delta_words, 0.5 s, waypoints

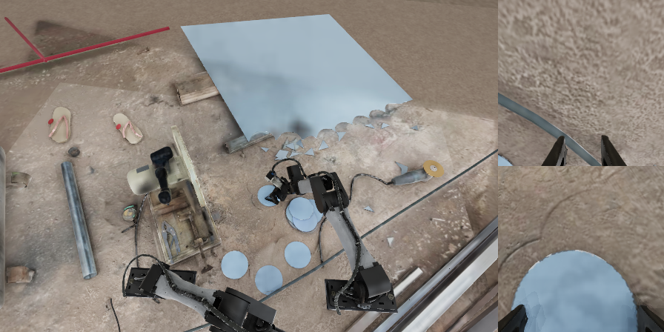R 132 1203 587, -62 75 22, 50 16 85, 93. L 30 1153 7, -2 100 1, -37 0 -93, 31. Camera 1224, 1 85 52, 100 -2 0

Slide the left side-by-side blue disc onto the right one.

R left 8 down 22 near 50 tipnear 5 cw 1 tipright 2 L right 0 open 1
